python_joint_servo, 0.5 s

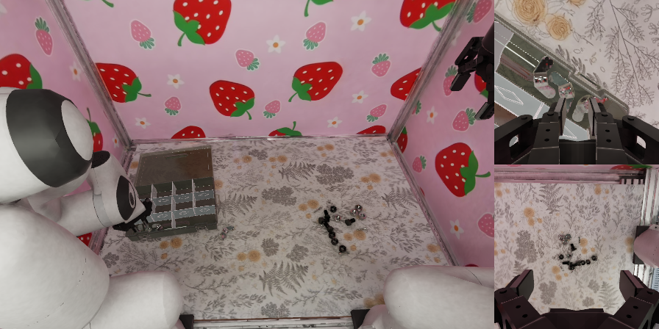R joints -4 -38 -6 -122 -4 84 35, 321 -385 519, 0 0 -100, -100 -1 0, 85. L joints 10 0 9 -167 0 167 111, 322 415 59, 0 0 -100, -67 74 0, 24. Camera -114 53 866, 64 0 -77, -2 -100 -2
right.servo_j([-0.069, -0.670, -0.108, -2.131, -0.070, 1.464, 0.610])
right.gripper.move(0.085)
left.servo_j([0.170, -0.006, 0.162, -2.910, 0.006, 2.907, 1.941])
left.gripper.move(0.024)

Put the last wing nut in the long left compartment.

left.servo_j([0.170, -0.167, 0.144, -2.930, 0.101, 2.772, 1.890])
